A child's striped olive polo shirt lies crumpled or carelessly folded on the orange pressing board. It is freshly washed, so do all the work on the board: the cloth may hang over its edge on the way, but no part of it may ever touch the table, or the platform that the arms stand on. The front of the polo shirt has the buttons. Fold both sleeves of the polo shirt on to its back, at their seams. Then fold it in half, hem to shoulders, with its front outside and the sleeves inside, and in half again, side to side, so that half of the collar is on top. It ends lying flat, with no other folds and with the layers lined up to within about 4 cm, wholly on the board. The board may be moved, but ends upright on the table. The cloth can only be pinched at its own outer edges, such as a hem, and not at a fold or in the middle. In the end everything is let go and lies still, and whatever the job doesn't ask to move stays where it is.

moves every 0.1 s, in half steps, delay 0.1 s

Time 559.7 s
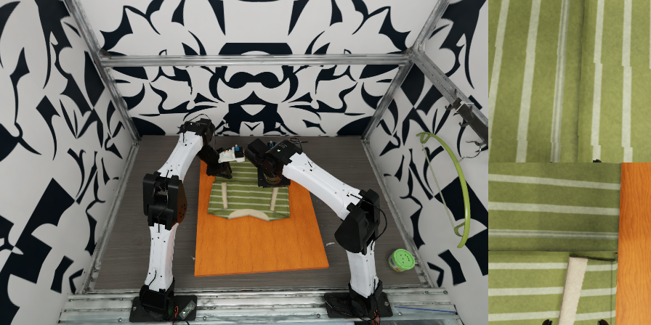C552 R528681372516591538599485495029 L489691385556583493499492400025

R498510499
R500508500
R501508498
R503510505498484501500
R505512512496470505500
R506506516497456512500
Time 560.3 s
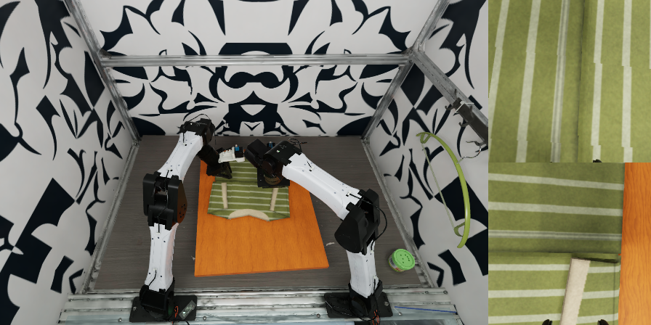C552 R528686372515592536599483500029 L489691385556583493499492400025

R504484524503448519500
R497470526506442524500
R489468526508438525500
R483476524508434523500
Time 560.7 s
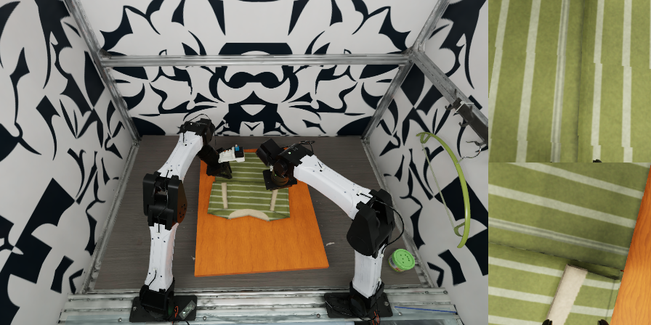C552 R532686375501593536597491521029 L489691385556583493499492400025

R483482522506434522500
R484482520506432522495
R484478520506432524495
R484476519508432525500
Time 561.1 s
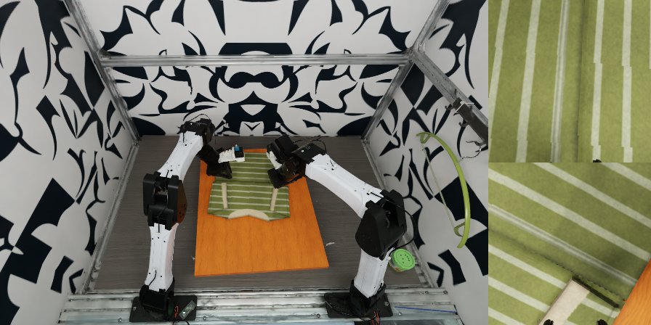C552 R532688378484593533588499547025 L489691385556583493499492400025

R484474514508432525500
R484476512508432525500
R485478510508432525500
R485482510508432525500
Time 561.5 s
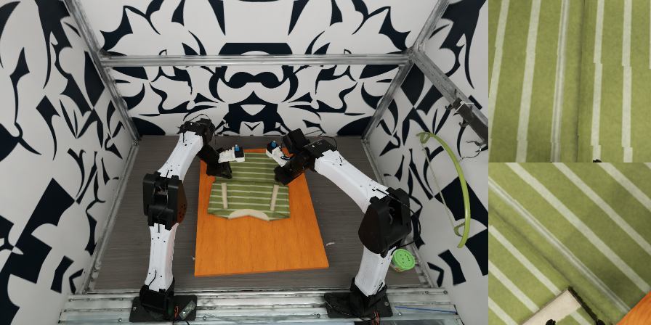C552 R534687380468591526572506569025 L489691385556583493499492400025

R484486514506430524500
R482490514504430524500
R485492508502430523500
R488494499500432523500
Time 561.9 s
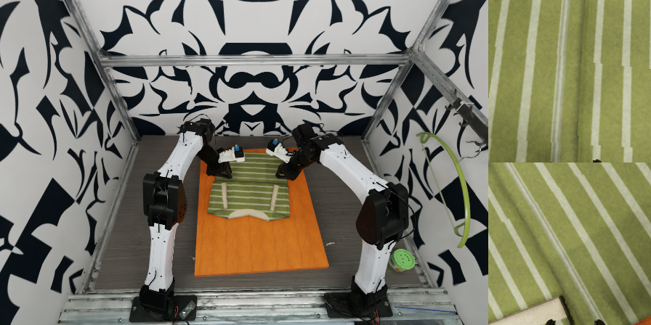C552 R534687385454587517550510586025 L489691385556583493499492400025

R491492495500432523500
R491494493497432524500
R494496492497434524500
R492504483496446522500
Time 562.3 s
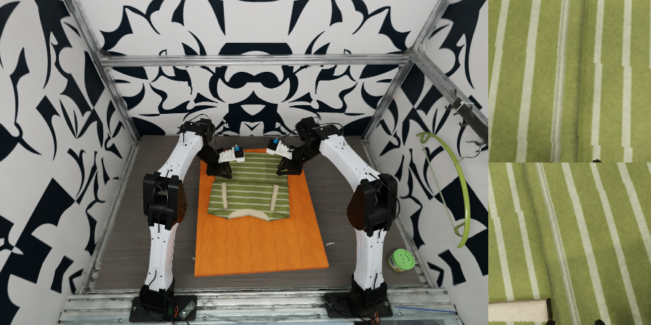C552 R534687388446584505526511596025 L489691385556583493499492400025

R490510475493460517500
R487508472494472515500
R485504479496478515500
R485504487496482513500
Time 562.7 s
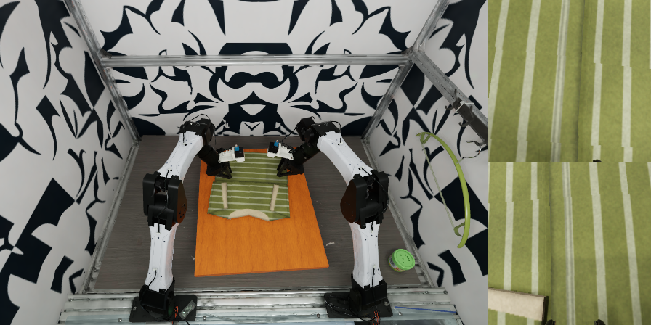C552 R534690387442582495508512599025 L489691385556583493499492400025

R484510489494484513500
R486512490494486513500
R488504490494490513500
R488496490495492511500
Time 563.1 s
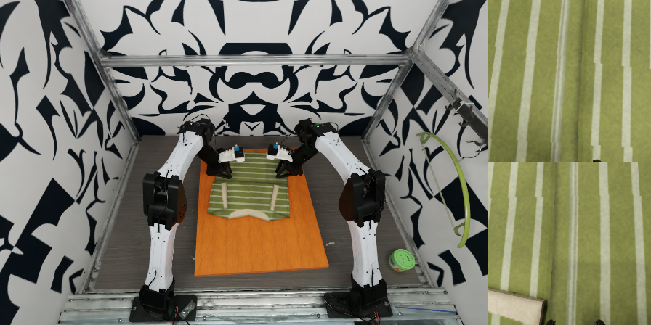C552 R533692387442581492503512599025 L489691385556583493499492400025

R490494491495494511500
R490494491495494511500
R492494492495496511500
R490494491493496510500
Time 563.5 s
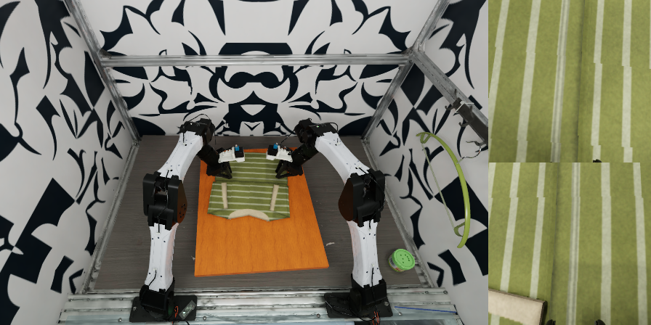C552 R532692387441580492502512599025 L489691385556583493499492400025

R492496492493496509500
R494498492496498505500
R497498495
R499498496
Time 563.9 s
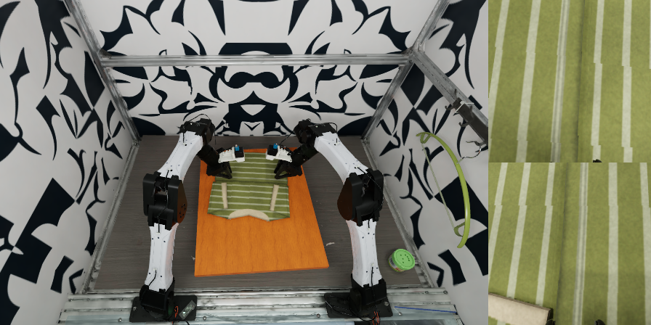C552 R531692386438578489500514599025 L489691385556583493499492400025

R501498496
hold
hold
R502494501
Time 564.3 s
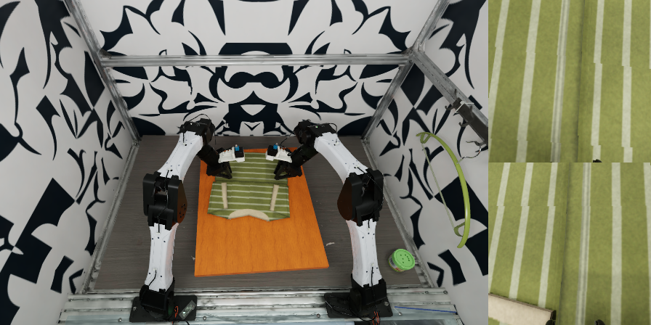C552 R531693385438578488500515599025 L489691385556583493499492400025

R501492502
R501492502
R501492502
R488500497 L501512498
R480506490 L499520498
R476510489 L499526498
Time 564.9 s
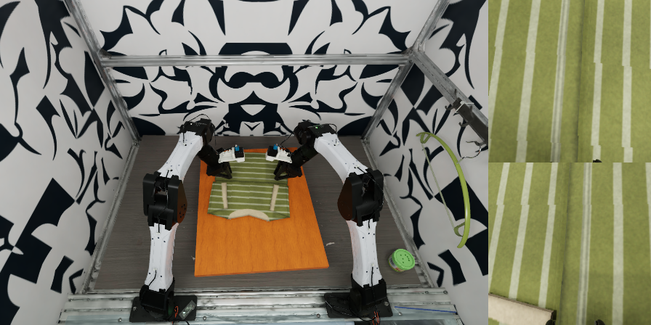C552 R531694385438578488500515599025 L489692385556583492499491400025

R477506494 L500518500
R480506498 L501514504506500500500
R487506503 L501512504506500500500
R489508501 L501512504506500500500
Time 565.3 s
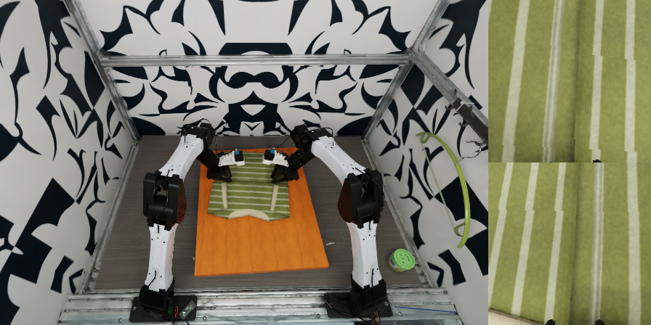C552 R528696383438578488499515599025 L489696384556583492499491400025

R491510502 L500516506
R491512502 L501518504
R494512500 L499516504
R494512500501500498492 L499516504502500501492
